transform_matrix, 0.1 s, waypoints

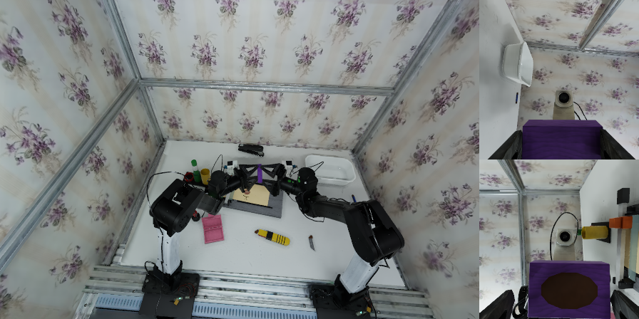R 390 -13 195, 45 89 -11, -4 -10 -99, 87. L 408 18 185, 55 -83 5, 7 11 99, 70. Camera -127 58 889, 65 4 -76, 7 -100 1
right matrix: 0.892 -0.045 0.449 0.390 -0.451 -0.103 0.886 -0.013 0.006 -0.994 -0.112 0.195; gripper: 0.087
left matrix: 0.834 0.072 0.548 0.408 0.539 0.112 -0.835 0.018 -0.122 0.991 0.055 0.185; gripper: 0.070

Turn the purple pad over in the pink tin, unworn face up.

right matrix: 0.891 -0.058 0.451 0.381 -0.454 -0.112 0.884 -0.029 -0.001 -0.992 -0.126 0.195; gripper: 0.088
left matrix: 0.833 0.081 0.548 0.408 0.538 0.118 -0.835 0.018 -0.132 0.990 0.055 0.185; gripper: 0.064
